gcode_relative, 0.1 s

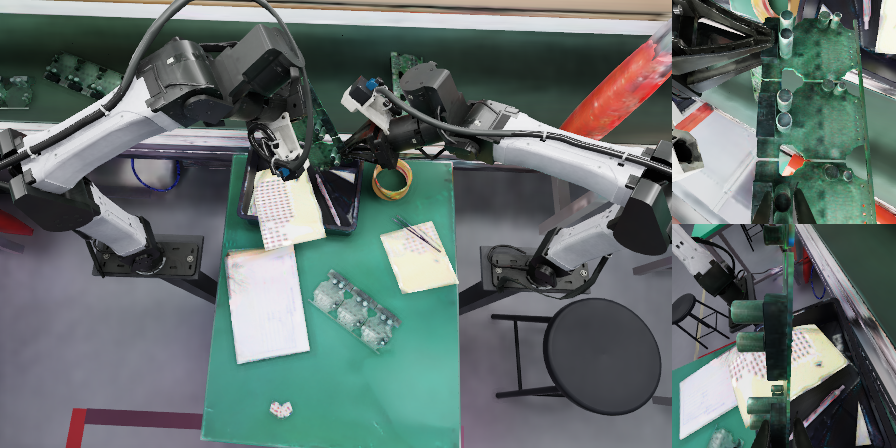R 166 3 217, -3 86 -52, 90 -20 -39, 12. L 195 80 306, 41 -43 -81, -7 87 -49, 10. Camera -198 13 962, 29 1 -96, 4 -100 0

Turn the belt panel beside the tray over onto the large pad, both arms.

T1 G91 G1 X0.1 Y0.2 Z-0.4 A0.0 B0.0 C0.0 S1.2
T2 G91 G1 X0.0 Y0.0 Z0.0 A0.0 B0.0 C0.0 S44.3
